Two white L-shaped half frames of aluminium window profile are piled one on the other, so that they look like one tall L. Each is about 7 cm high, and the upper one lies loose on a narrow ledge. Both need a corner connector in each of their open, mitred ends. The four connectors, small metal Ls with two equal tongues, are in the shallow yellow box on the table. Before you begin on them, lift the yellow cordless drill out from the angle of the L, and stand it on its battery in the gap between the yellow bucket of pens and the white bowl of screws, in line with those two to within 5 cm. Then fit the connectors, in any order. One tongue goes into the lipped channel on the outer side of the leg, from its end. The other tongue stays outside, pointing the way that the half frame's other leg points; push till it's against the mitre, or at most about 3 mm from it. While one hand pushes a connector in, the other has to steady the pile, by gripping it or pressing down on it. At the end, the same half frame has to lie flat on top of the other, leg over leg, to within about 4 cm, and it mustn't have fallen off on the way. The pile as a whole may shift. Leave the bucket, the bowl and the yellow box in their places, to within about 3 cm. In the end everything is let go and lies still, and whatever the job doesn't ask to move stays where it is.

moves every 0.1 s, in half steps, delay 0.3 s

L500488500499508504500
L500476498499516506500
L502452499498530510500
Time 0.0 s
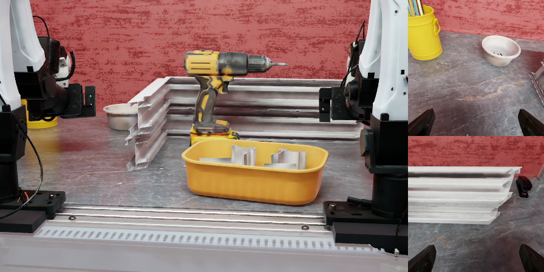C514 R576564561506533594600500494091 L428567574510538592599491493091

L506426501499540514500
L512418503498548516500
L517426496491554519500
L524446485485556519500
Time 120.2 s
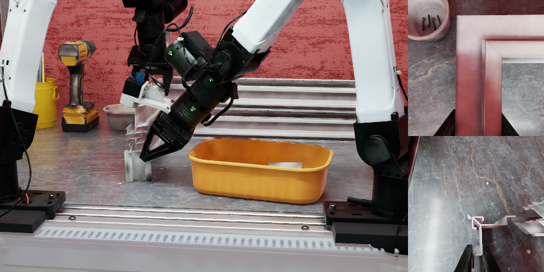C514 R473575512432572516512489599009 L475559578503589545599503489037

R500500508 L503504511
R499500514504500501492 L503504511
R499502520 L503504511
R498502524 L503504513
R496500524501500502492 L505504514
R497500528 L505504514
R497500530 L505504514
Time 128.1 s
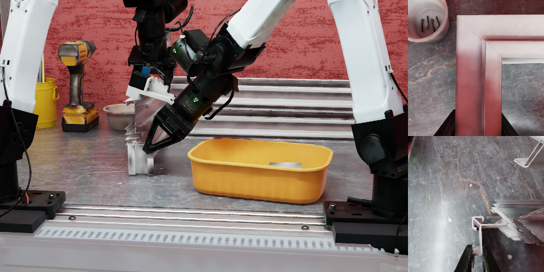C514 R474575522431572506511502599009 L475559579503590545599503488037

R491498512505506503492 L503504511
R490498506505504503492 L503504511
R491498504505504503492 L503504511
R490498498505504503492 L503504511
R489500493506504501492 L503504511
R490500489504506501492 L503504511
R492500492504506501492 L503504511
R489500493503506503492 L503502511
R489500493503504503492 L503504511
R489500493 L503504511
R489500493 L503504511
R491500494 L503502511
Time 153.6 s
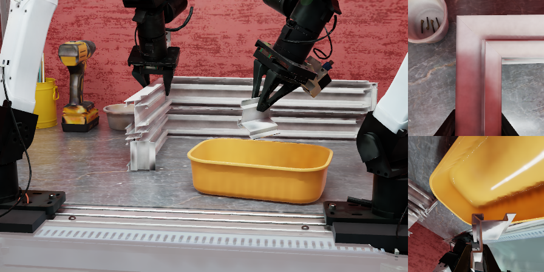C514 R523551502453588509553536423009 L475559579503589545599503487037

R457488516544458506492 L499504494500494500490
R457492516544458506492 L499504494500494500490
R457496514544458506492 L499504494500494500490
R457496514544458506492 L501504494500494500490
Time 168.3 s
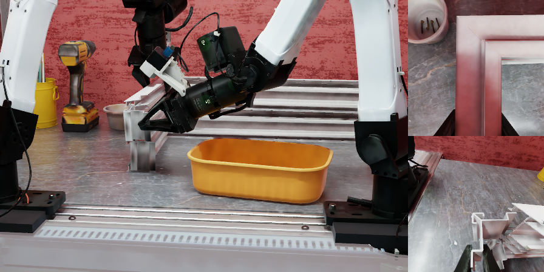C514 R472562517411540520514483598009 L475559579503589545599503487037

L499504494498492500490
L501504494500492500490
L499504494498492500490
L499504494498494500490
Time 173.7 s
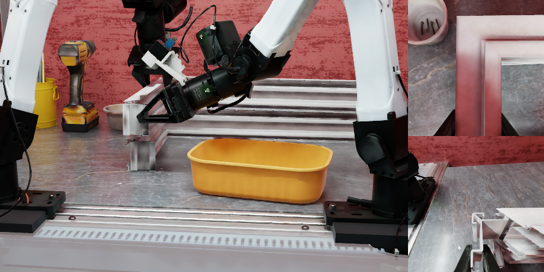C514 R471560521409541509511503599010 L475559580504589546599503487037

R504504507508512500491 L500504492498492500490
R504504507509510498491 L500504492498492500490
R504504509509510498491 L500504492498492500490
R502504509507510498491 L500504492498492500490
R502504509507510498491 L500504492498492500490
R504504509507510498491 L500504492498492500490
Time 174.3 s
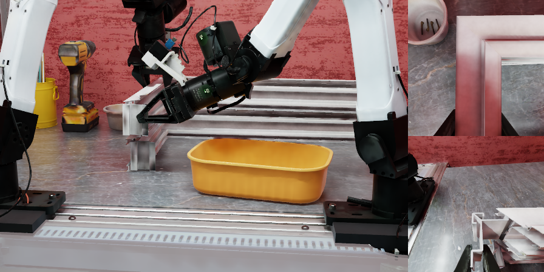C514 R471560521409540509512503599010 L475559580504589546599503487037

R504504509507510498491 L500504492498492500490
R504504509507510498491 L500504492498492500490
R504504509507510498491 L500504492498492500490
R504504509507510498491 L500504492498492500490
R504504509507510498491 L500504492498492500490
R504504509507510498491 L500504492498492500490
R504504509507510498491 L500504492498492500490
R504504509507510498491 L500504492498492500490
R504504509507510498491 L500504492498492500490
R504504509507510498491 L500504492498492500490
R504504509507510498491 L500504492498492500490
R507504504507508498491 L500504492498492500490
R510506500507508498491 L500504492498492500490
R511506498507508498491 L500504492498492500490
R511506498507508498491 L500504492498492500490
R509504496506506499491 L500504492498492500490
R507502489 L500504492498492500490
R506500485 L500504492498492500490
R505500487 L500504492498492500490
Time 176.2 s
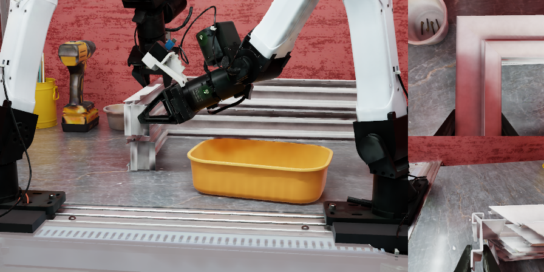C514 R471560523410541515516501599010 L475559580504589546599503487037

R507500487 L500504492498492500490
R507500487 L500504492498492500490
R505500489 L500504492498492500490
R505500489496496499491 L498504491498492500490
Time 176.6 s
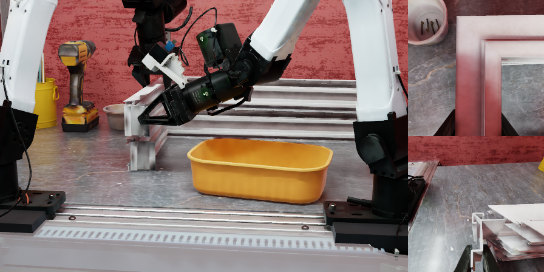C514 R471561523410540517518499598009 L475559580504589546599503487037

R502500490496496499491 L498504493498492500490
R502500490496496499491 L498504493498492500490
R500500492496496499491 L498504493498494500490
R499500494 L495504495498494500490
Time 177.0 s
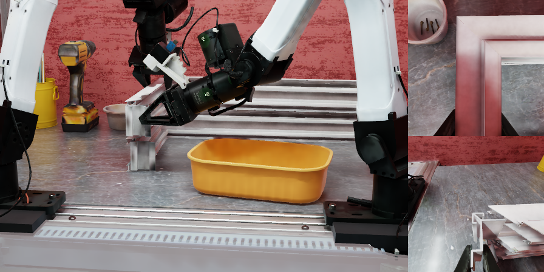C514 R472561523410540518519498598009 L475559579504589546599503487037

L495504495498494500490
R499502504 L495504495498494500490
R498500508 L495504495498494500490
R498500508 L495504495498494500490
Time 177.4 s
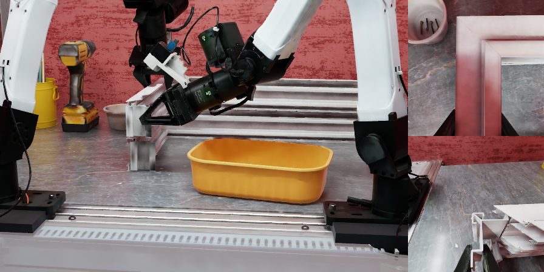C514 R472561521410541514516500599009 L476559579503589546599503487037

R498500510 L495504495498494500490
R498498508 L495504495498494500490
R498496508502500500492 L495504495498494500490
R498494508 L495504495498494500490
R496494507 L495504495498494500490
R495496505 L495504495498494500490
R495496505 L495504495498494500490
R495496505 L495504495498494500490
R495496505 L495504495498494500490
R495496505 L495504495498494500490
R497496505 L495504495498494500490
L495504495498494500490
L495504495498494500490
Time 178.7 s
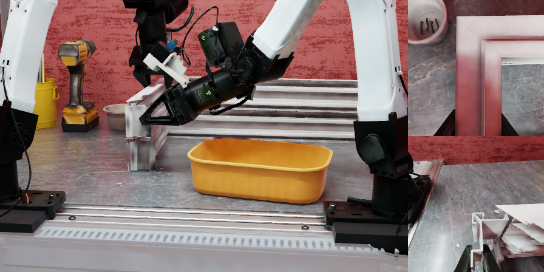C514 R472560521410541514516501599009 L476559579503589546599503487037

L495504495498494500490
L495504495498494500490
L495504495498494500490
L495504495498494500490
L495504495498494500490
L495504495498494500490
L495504495498494500490
R500500502 L495504495498494500490
R501500504 L495504495498494500490
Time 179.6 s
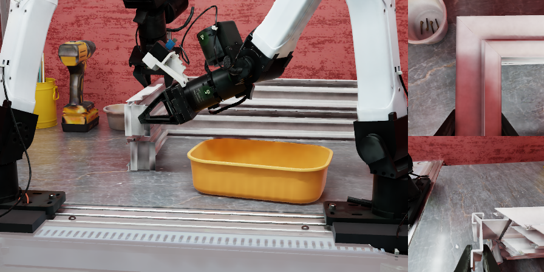C514 R472560521410541514515500599009 L476559579504589546599503487037

R501500506 L495504495498494500490
R501498506 L495504495498494500490
R502498509 L495504495498494500490
R503498513 L495504495498494500490
R504498515 L495504495498494500490
R506500518 L495504495498494500490
R504500517 L495504495498494500490
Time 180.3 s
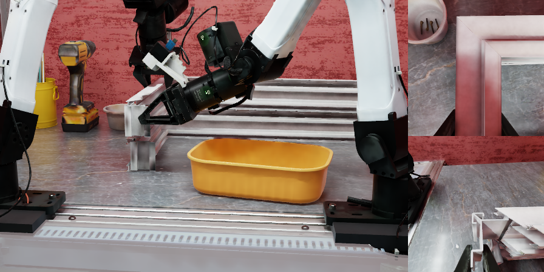C514 R472560521410541513514501599009 L476559579504589546599503487037

R505500514 L495504495498494500490
R502500507 L495504495498494500490
R503500505 L495504495498494500490
R503500505 L495504495498494500490
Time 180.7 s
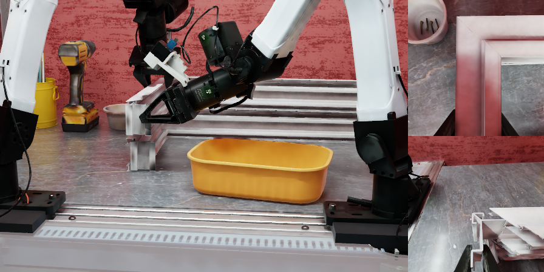C514 R472560523410541513514501599009 L476559579504589546599503487037

R503500505 L495504495498494500490
R503500505 L495504495498494500490
R503500505 L495504495498494500490
R503500505 L495504495498494500490
L495504495498494500490
L495504495498494500490
L495504495498494500490
L495504495498494500490
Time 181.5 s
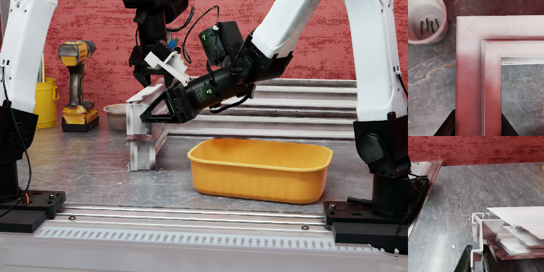C514 R472560524410541513514500599009 L476559579504589546599503487037

L495504495498494500490
L495504495498494500490
R500500502 L495504495498494500490
R501500506 L495504495498494500490
R503500513502500500492 L495504495498494500490
R504500517 L495504495498494500490
R506502518 L495504495498494500490
R504502517 L495504495498494500490
R503502513 L495504495498494500490
R503502515 L495504495498494500490
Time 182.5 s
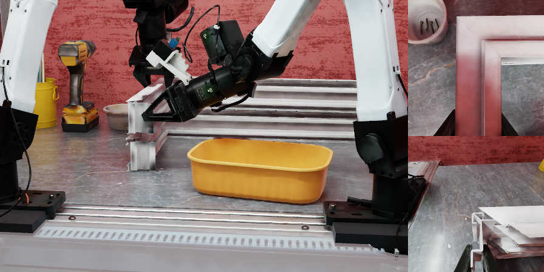C514 R473560526410541514516499599009 L476559579504589546599503487037

R502500517502502500492 L496504493498494500490
R503500515 L495504495498494500490
R502500517 L495504495498494500490
R502500519 L495504495498494500490
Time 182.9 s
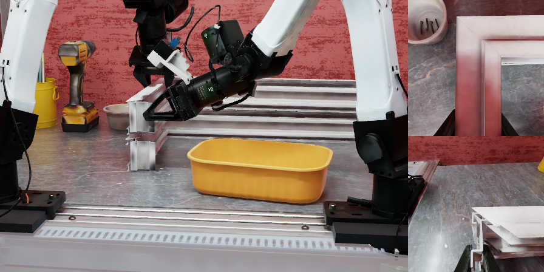C514 R473560528410541514515500599009 L476559579504589546599503487037

R502500517 L495504495498494500490
R502500511 L495504495498494500490
R500500510 L495504495498494500490
R500500510 L495504495498494500490
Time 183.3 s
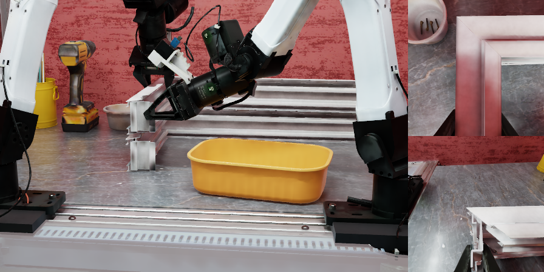C514 R474560529410541513515500599009 L476559579504589546599503487037

R500500510 L495504495498494500490
R500500510 L495504495498494500490
R500500510 L495504495498494500490
R502500511 L495504495498494500490
R502498509 L495504495498494500490
R502498509 L495504495498494500490
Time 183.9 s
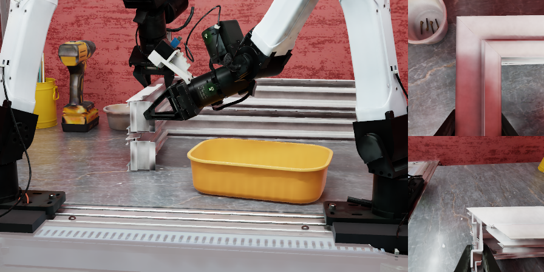C514 R473560529410541513514500599009 L476559579504589546599503487037

R502498509 L495504495498494500490
R502498509 L495504495498494500490
R502498509 L495504495498494500490
R502498509 L495504495498494500490
R502498509 L495504495498494500490
R502498509 L495504495498494500490
R501498506 L495504495498494500490
R501498506 L495504495498494500490
R501498504500502500492 L495504495498494500490
R500500502 L495504495498494500490
R500500502500500500514 L495504495498494500490
R500500502500500500514 L495504495498494500490
R500500500500500500511 L495504495498494500490
R498500489 L495504495498494500490
R498500489 L495504495498494500490
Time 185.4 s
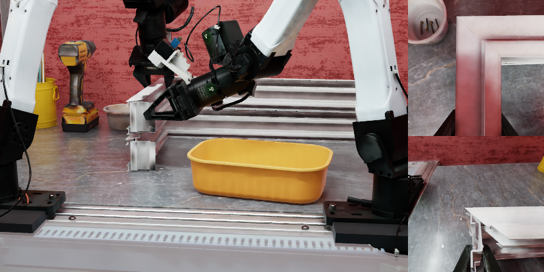C514 R474560530410541514515499599016 L476559579504589546599503487037

R498500489 L495504495498494500490
R512494486 L495504495498494500490
R524488485 L495504495498494500490
R548472481 L495504495498494500490
R572454476 L495504495498494500490
R578420474498496500523 L495504495498494500490
R575396471498494500523 L496504493496494499490
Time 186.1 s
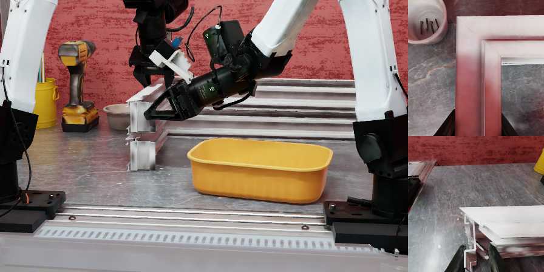C514 R474560531410540515516499599022 L476559579504589546599503487037

R546430462494490499512 L496504493496494499490
R515476446487482495500 L496504493496494499490
R499518444481480493500 L496504493496494499490
R497532446479480493500 L496504493496494499490
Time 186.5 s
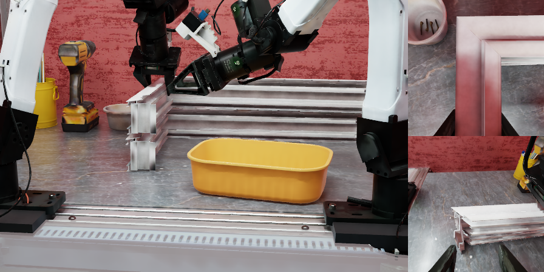C514 R487544535410537524524493597045 L476559579504589546599503487037

R494522449483480496500 L496504493496494499490
R493518451484482498500 L496504493496494499490
R492512457488484499500 L496504493496494501490
R494508466492486500500 L496504493498494501490
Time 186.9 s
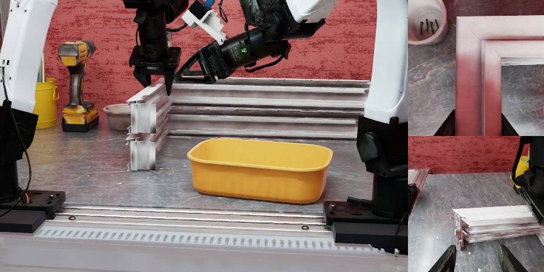C514 R489542534411539524523494597045 L476559579504589546599503487037

R495504476496492501500 L496504493498494500490
R501502488 L495502495498494500490
R501502494 L495502495498494500490
L496504493498494501490
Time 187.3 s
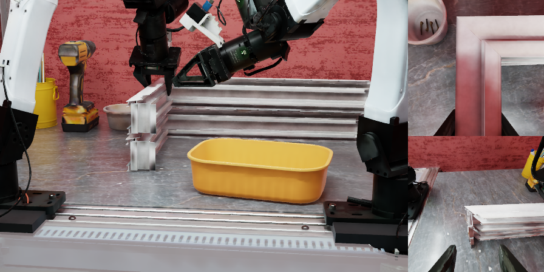C514 R488544530410541516517499599045 L476559579504589546599503487037

R500494500 L495504495498494501490
R500494502 L495504495498494501490
R500494502 L495504495498494500490
R501498504 L495502495498494500490
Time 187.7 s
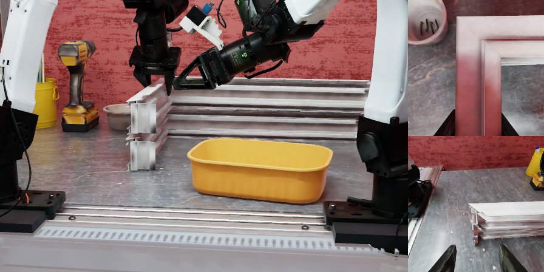C514 R488545528410541514515500599045 L476559579504589546599503487037

R499498504 L495502495498494500490
R499498504 L496504493498494501490
R499498504 L495504495498494501490
L495504495498494501490
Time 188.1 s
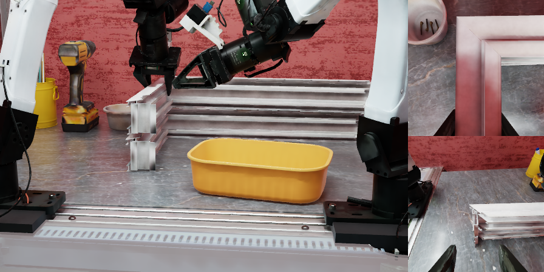C514 R488544528410541514515500599045 L476559579504589546599503487037

L495502495498494500490
L495502495498494500490
L495502495498494500490
L495504495498494501490
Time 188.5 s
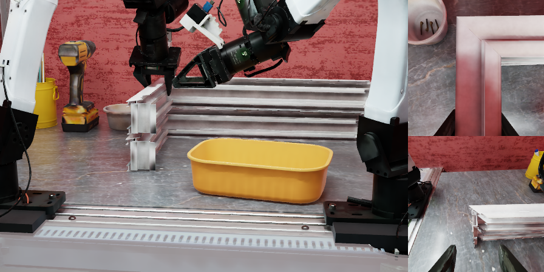C514 R488544528410540514515499599045 L476559579504589546599503487037

L497502497498498500490
L500500500500500500490
L500500500500500500532
L498502500500500500532
L498500500500500500528
L496480509506498499500
